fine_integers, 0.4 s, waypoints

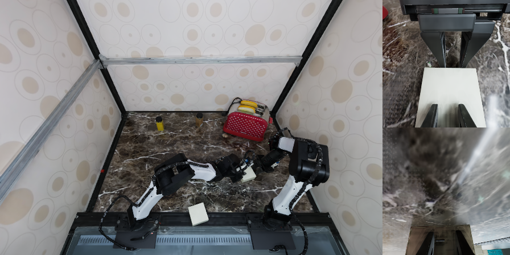R 252 -305 24, -14 44 -88, -96 -28 2, 27. L 237 -228 49, 24 -78 -58, -96 -29 0, 25. Camera -136 54 870, 64 0 -76, 0 -100 0
25151,-30467,2379,-22412,16943,5697,2697,23692,-22831,4903,19194,-14215,9969,2486

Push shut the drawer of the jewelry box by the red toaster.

25421,-29888,2907,-22331,16837,5540,2662,23603,-22741,4700,19311,-14303,9752,2436
